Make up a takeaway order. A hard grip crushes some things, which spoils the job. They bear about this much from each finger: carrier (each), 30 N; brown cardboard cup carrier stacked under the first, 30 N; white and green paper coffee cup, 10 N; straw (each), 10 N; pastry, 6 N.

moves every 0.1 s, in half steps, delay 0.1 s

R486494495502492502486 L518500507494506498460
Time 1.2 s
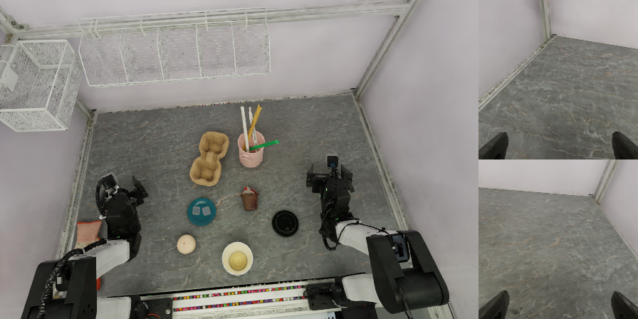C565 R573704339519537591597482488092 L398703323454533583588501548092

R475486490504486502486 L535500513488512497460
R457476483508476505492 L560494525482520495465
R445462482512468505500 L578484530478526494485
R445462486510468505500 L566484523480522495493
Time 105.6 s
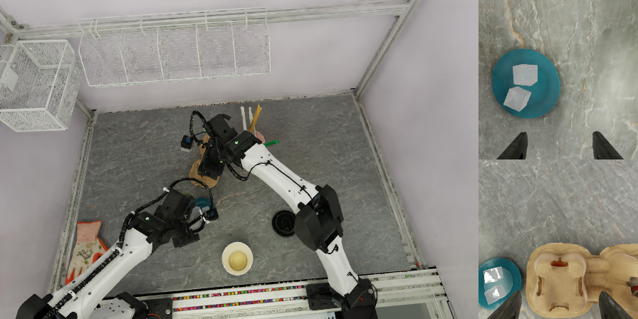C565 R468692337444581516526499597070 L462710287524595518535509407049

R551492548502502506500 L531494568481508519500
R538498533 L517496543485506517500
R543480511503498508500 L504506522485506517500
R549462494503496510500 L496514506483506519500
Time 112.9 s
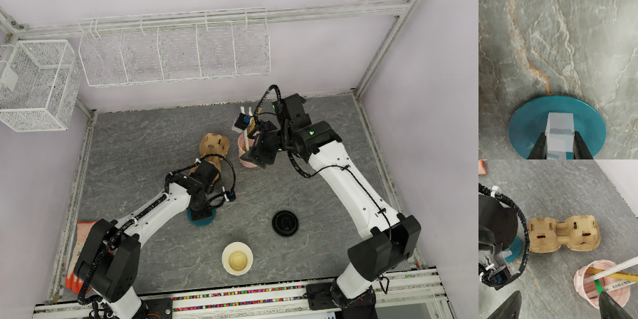C565 R502665336433570525532497595070 L468721302508600502526499404022

L507436488
L515418483
L535402459506500498500
L549394433508498501500
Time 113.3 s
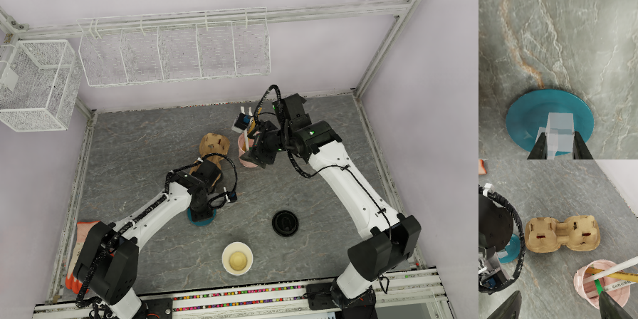C565 R502665336433570525532497595070 L470717300506600500525498403022

L558390416508494501500
L557392410508492503500
L548398417508486505500
L542406423510484505500
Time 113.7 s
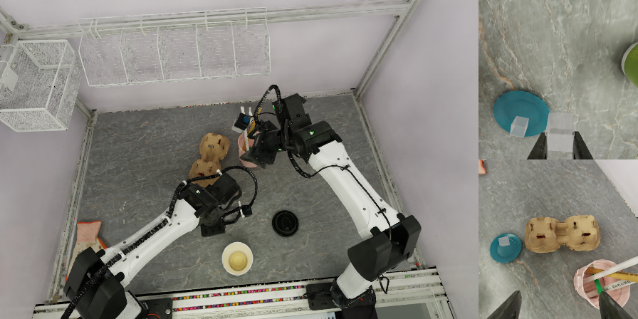C565 R502665336433570525532497595070 L481703286505600502520501402022

L531424432508482505500
L524438442508482505500
L518454453508484505500
L517462461508486503500
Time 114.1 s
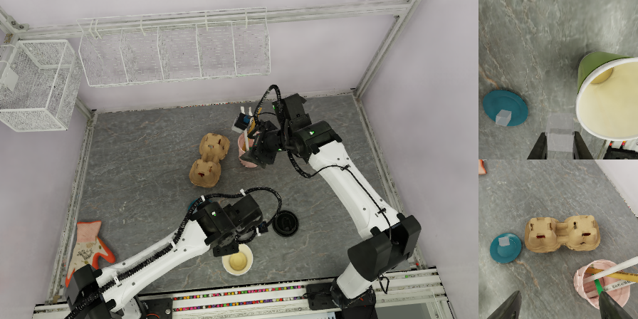C565 R502665336433570525532497595070 L489694274502600505521504402022

L517472465508488503500
L518476467508488501500
L518480475508488501500
L515484481506490498500
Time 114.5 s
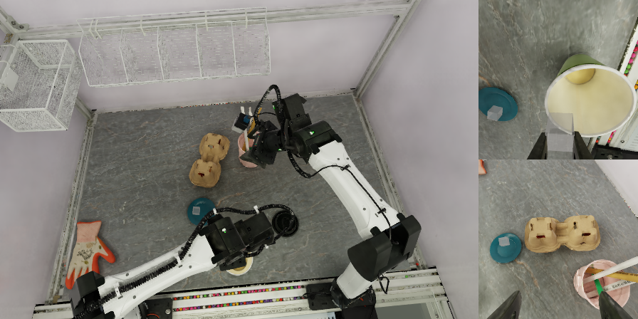C565 R502665336433570525532497595070 L492693267499600507522507403022

L515490487506490498500
L515494489506490500500
L511494493504492500500
L510498497504492500500
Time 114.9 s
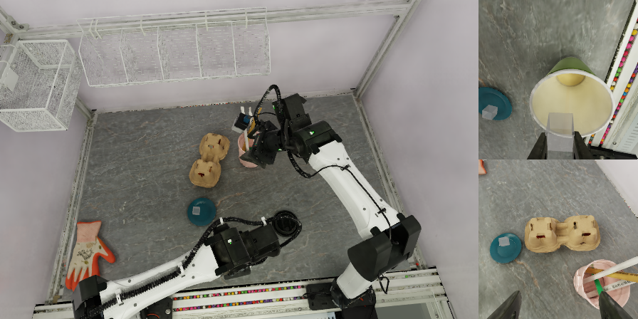C565 R502665336433570525532497595070 L494692263499600509523509403022

L510500499504492500500
L510500497504494500500
L510504497504494498500
L510508501504494498500
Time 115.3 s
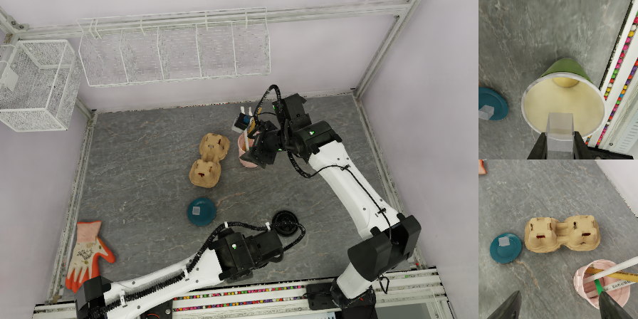C565 R502665336433570525532497595070 L495693261498600509524509403022

L508510503504494498500
L504508504504494500500
L504506504504494500500
L504504506504494500500
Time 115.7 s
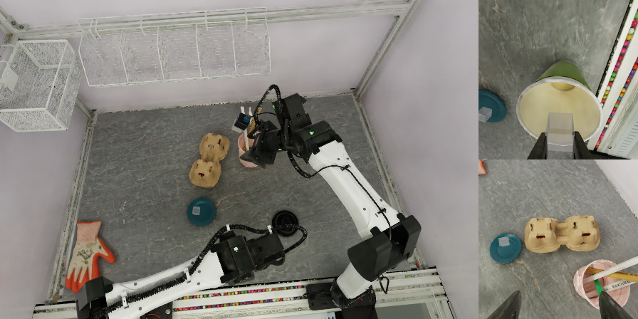C565 R502665336433570525532497595070 L496694261499600510524510403022

L502504506
L502502506
L500502504
L500502504
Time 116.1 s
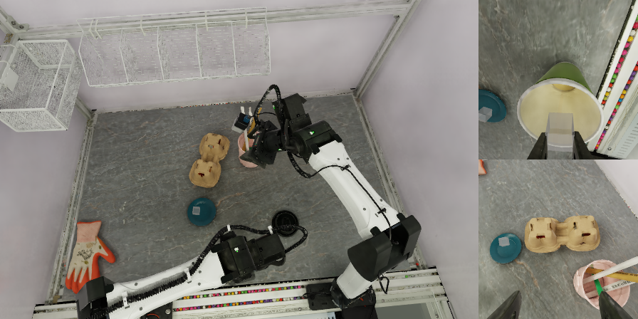C565 R502665336433570525532497595070 L497694261498599510525510404022

hold
hold
hold
hold
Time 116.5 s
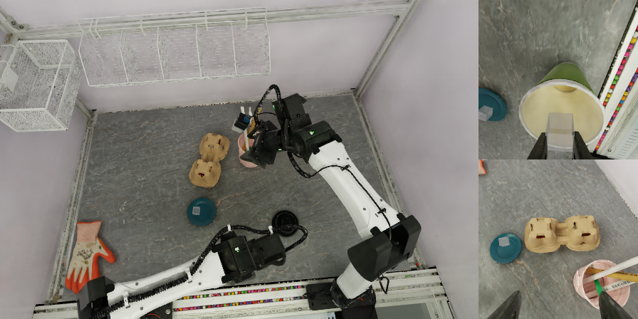C565 R502665336433570525532497595070 L497695261498599511527511404022

hold
L495506508
L493512516
L493516516
L497516512
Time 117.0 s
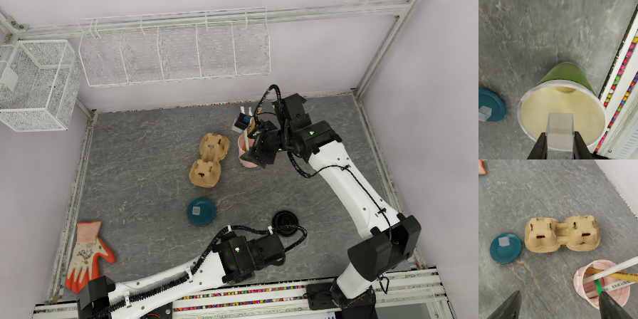C565 R502665336433570525532497595070 L496696262498599511527511404022

L499528510
L502538506
L502534506
L505530508
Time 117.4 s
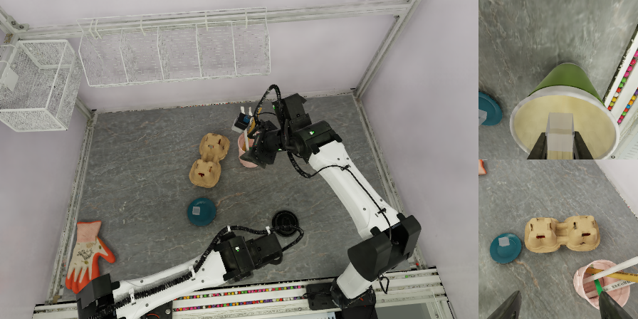C565 R502665336433570525532497595070 L495701262497599511527511404022

L509524511
L507524509
L505522508
L503518508
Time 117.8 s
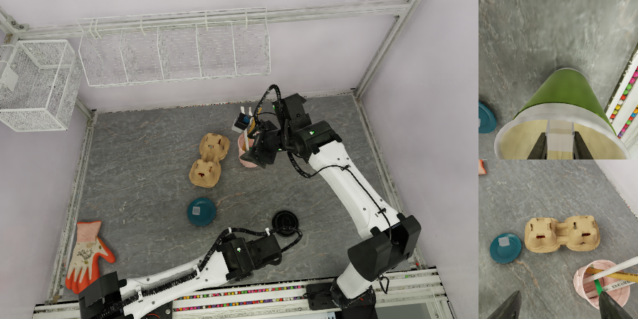C565 R502665336433570525532497595070 L495706262497599511527511404022

L503516508
L503516508
L501516508
L501514508
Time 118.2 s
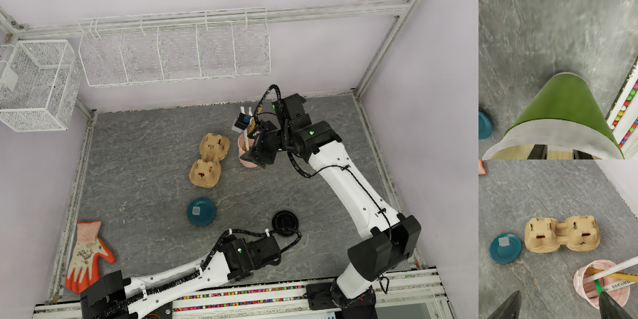C565 R502665336433570525532497595070 L496708262498599511527511404022

L501508508
L501502508
L500500506
L500500506
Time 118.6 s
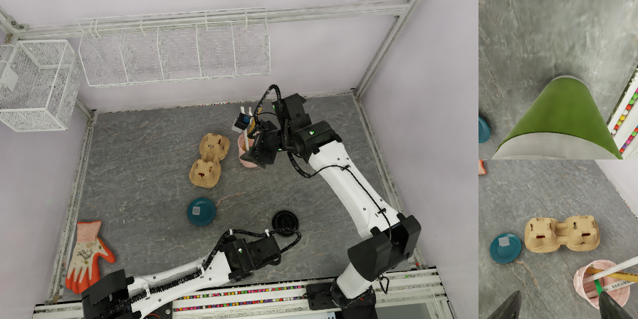C565 R502665336433570525532497595070 L496710262498599511527511404022

L498500506
L498500504
hold
hold
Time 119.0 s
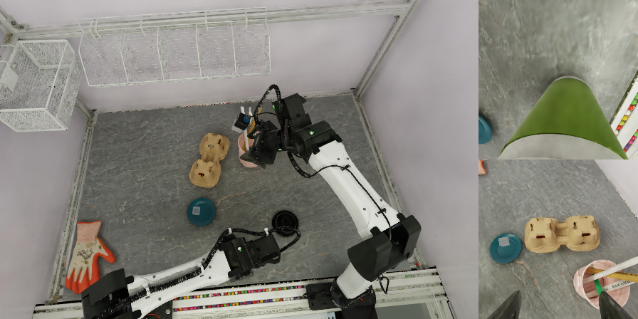C565 R502665336433570525532497595070 L496710263498599511526511404022

hold
hold
L500498500500500500514
L500498500500500500506
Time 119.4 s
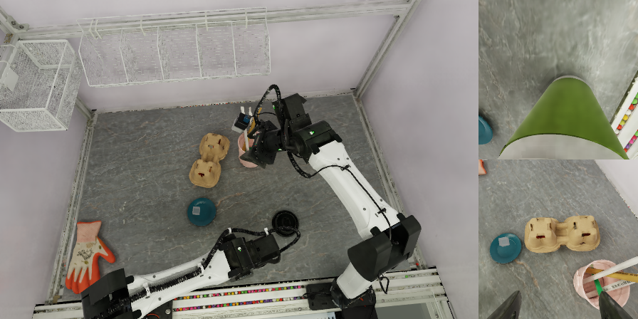C565 R502665336433570525532497595070 L496710263498599511526511404024

hold
hold
hold
hold
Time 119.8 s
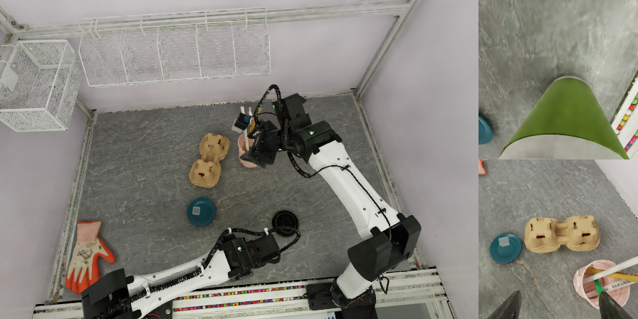C565 R502665336433570525532497595070 L496710263498599511526511404028

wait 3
L500478500
L500458500
L502438500
L502424500
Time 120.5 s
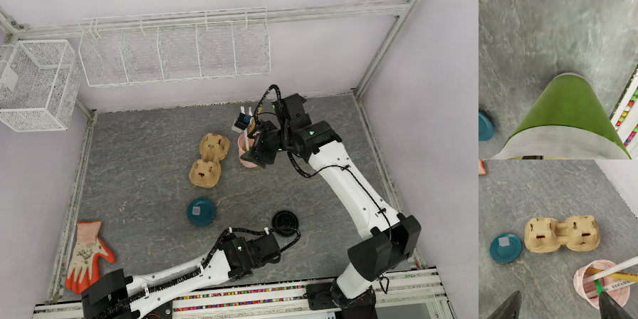C565 R502665336433570525532497595070 L496708263497599511526511404028

L496420498
L490418495
L471424512498504500500
L454428529496508500500
